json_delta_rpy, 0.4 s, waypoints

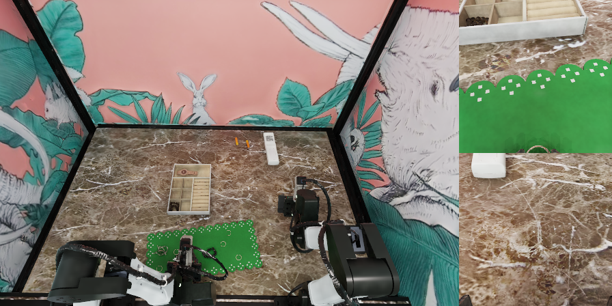R 356 -312 57, 83 -10 -55, -7 -99 8, 91. L 166 64 17, 88 -2 -48, -3 -100 -3, 18. Camera -111 -60 884, 63 -1 -78, 1 -100 2

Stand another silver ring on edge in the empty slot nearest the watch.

{"right": {"position": {"x": 0.1, "y": 0.1, "z": 0.2}}, "left": {"position": {"x": 24.1, "y": -2.3, "z": 38.6}, "rotation": {"roll": -1.5, "pitch": 8.1, "yaw": 2.8}, "grip": 0.15}}
